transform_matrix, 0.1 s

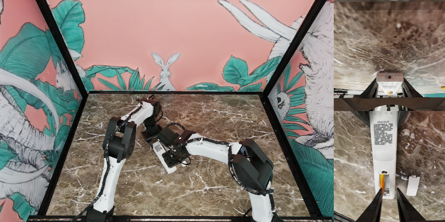R 263 38 42, 12 17 -98, 52 -85 -9, 29. L 366 116 17, -33 -19 -93, 52 -85 -2, 48. Camera -109 61 881, 63 0 -78, 1 -100 0
right matrix: 0.848 0.517 0.118 0.263 0.496 -0.851 0.171 0.038 0.189 -0.087 -0.978 0.042; gripper: 0.029
left matrix: 0.785 0.524 -0.329 0.366 0.491 -0.851 -0.185 0.116 -0.378 -0.016 -0.926 0.017; gripper: 0.048

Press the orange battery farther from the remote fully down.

right matrix: 0.849 0.514 0.121 0.263 0.495 -0.855 0.157 0.036 0.184 -0.073 -0.980 0.041
left matrix: 0.795 0.519 -0.314 0.367 0.493 -0.854 -0.165 0.118 -0.354 -0.024 -0.935 0.010; gripper: 0.030
